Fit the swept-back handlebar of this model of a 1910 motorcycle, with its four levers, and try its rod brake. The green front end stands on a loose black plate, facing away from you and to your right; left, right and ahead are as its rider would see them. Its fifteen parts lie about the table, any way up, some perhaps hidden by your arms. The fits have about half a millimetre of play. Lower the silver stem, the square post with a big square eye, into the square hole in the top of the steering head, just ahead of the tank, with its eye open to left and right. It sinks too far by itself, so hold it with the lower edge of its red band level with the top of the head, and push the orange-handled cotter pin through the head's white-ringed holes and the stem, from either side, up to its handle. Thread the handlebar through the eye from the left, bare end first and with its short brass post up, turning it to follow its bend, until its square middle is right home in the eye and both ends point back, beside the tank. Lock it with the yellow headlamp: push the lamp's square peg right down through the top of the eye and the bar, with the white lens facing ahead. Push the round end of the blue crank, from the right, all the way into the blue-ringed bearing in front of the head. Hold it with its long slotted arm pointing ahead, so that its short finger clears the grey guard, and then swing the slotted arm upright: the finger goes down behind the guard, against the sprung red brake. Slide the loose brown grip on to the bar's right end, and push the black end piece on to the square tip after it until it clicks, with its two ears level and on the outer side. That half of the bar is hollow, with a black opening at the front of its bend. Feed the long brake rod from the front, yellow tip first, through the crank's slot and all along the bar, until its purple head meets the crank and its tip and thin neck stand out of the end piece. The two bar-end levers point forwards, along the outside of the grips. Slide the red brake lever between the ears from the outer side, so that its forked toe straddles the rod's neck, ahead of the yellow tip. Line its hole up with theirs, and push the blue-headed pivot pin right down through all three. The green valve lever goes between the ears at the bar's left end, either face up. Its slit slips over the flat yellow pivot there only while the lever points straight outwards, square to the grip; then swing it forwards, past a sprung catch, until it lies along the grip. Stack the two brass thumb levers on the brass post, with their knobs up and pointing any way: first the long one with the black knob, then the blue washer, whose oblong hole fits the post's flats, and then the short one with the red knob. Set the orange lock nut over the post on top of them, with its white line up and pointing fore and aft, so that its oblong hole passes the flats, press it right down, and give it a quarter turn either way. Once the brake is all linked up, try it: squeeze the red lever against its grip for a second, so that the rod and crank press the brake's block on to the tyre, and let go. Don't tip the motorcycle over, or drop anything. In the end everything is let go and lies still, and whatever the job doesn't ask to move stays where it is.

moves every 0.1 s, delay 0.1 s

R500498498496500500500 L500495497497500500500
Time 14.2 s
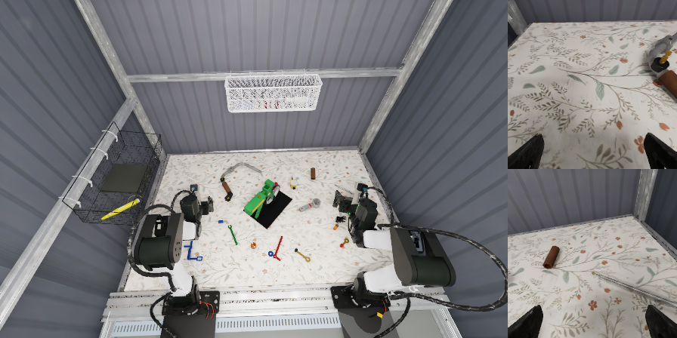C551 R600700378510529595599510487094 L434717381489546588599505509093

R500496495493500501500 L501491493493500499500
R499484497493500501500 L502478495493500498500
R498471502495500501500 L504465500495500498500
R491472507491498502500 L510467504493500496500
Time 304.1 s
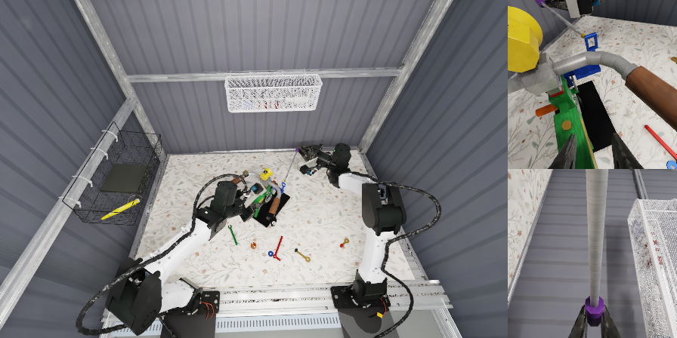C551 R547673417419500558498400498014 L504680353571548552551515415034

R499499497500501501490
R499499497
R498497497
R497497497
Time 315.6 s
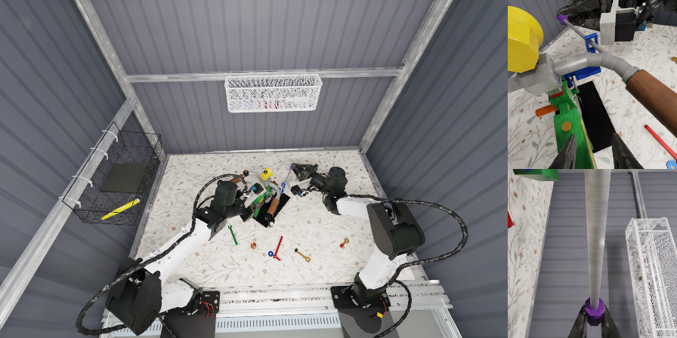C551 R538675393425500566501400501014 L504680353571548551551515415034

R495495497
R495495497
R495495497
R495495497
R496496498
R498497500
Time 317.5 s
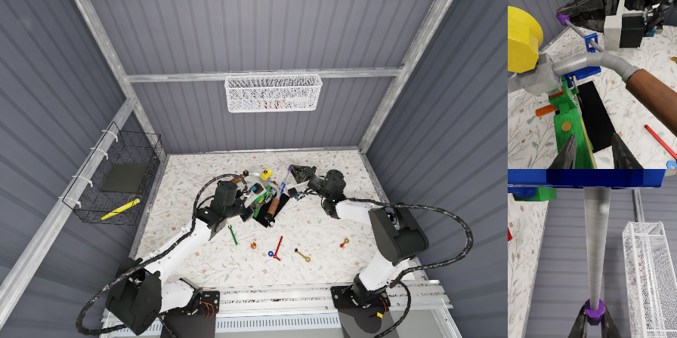C551 R535673389427499568499400498014 L504680353571548551551515415034

R495501489
R496501491
R496500491
R496500492
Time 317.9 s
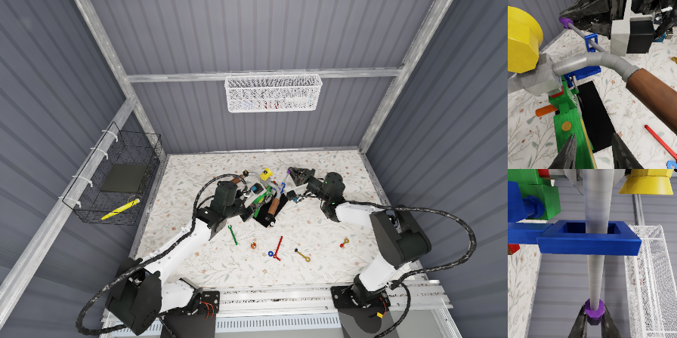C551 R534673387427500568499400498014 L504680353571548551551515415034

R496500491
R497500493
R498500495
R499499497
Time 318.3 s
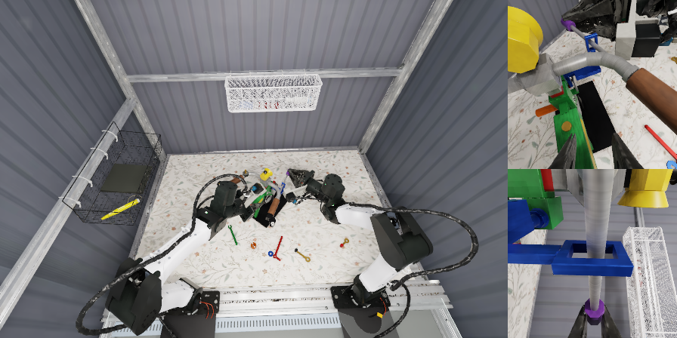C551 R533674385427500569499400499014 L504680353571548551551515415034

R499499498
R499499497
R499499498
R499499498
R498499498
R499500498
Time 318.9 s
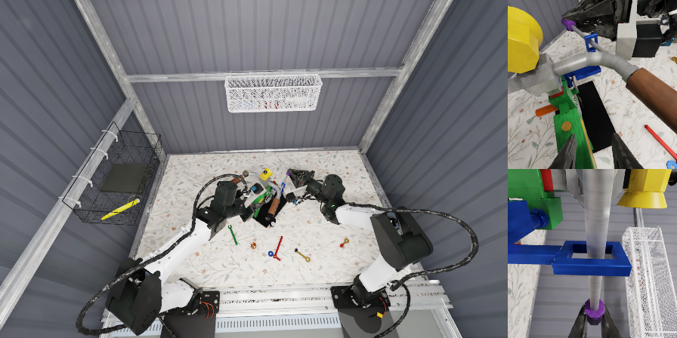C551 R533673385427499569499400498014 L504680353571548551551515415034

hold
hold
hold
hold
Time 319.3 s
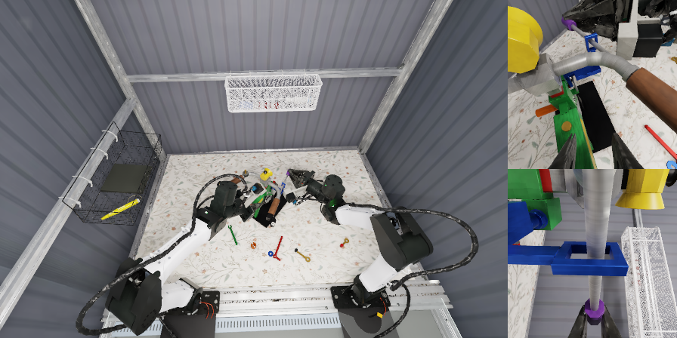C551 R533673385427499569499400498014 L504680353571548551551515415034

R499500498
R498500497499502500500
R496501494
R496500492
R498499493
R499499494
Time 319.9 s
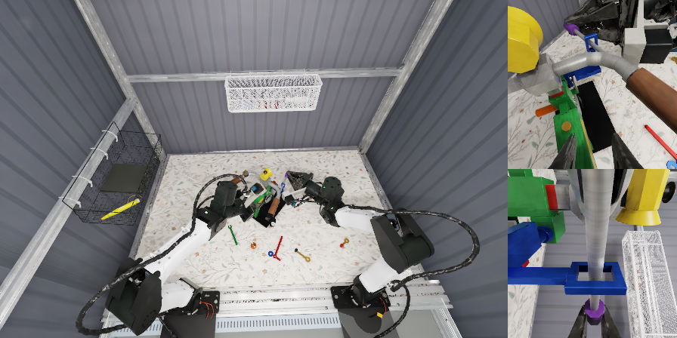C551 R532674382427500568499400499014 L504680353571548551551515415034

R498499494
R498499493
R499499495
R498498496
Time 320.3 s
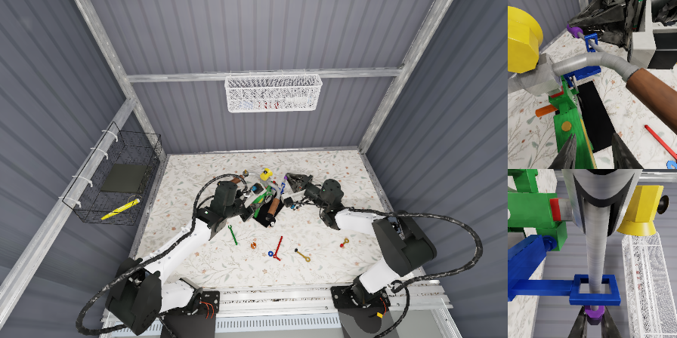C551 R531674379427500568499400499014 L504680353571548551551515415034

R498499495
R498499495501500500500
R499499497
hold
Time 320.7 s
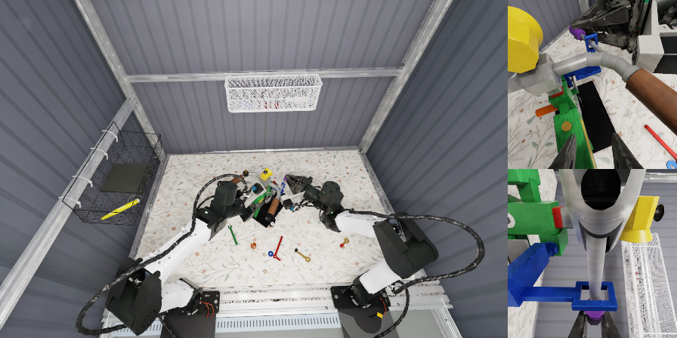C551 R530674378427500569500400499014 L504680353571548551551515415034

hold
hold
R500499498501502500500
R500499497500504500500
R498499494500503500500
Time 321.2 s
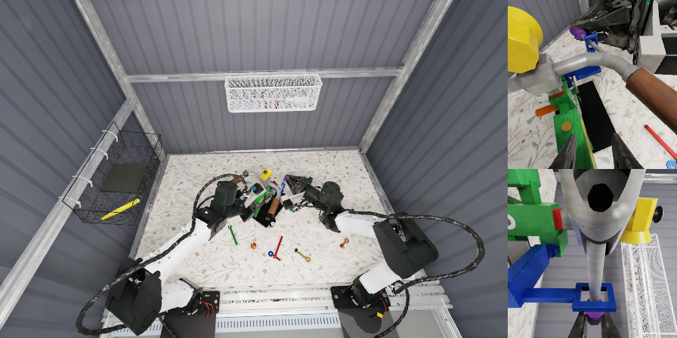C551 R530674377427499569500400499014 L504680353571548551551515415034

R498499494500503499500
R499500496
R499500496
R497500494
